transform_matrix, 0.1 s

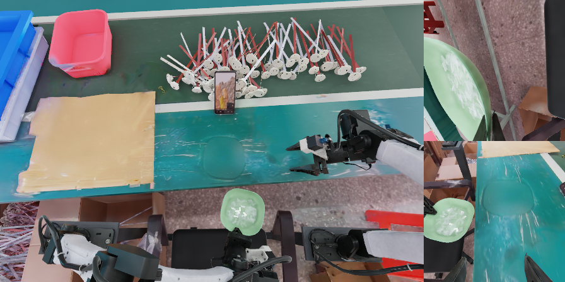R 244 -240 112, -1 86 -51, 100 -1 -3, 59. L 34 -81 -25, 60 -11 -79, -76 21 -61, 4. Camera 48 0 730, 37 1 -93, 2 -100 0
right matrix: 0.025 1.000 -0.008 0.244 0.512 -0.006 0.859 -0.240 0.858 -0.026 -0.512 0.112; gripper: 0.059
left matrix: -0.233 -0.763 0.602 0.034 -0.972 0.206 -0.115 -0.081 -0.036 -0.612 -0.790 -0.025; gripper: 0.004

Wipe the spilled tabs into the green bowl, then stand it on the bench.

right matrix: 0.016 1.000 -0.002 0.244 0.512 -0.006 0.859 -0.240 0.859 -0.015 -0.512 0.116; gripper: 0.080
left matrix: -0.215 -0.760 0.613 0.022 -0.976 0.183 -0.117 -0.085 -0.023 -0.624 -0.781 0.000; gripper: 0.000
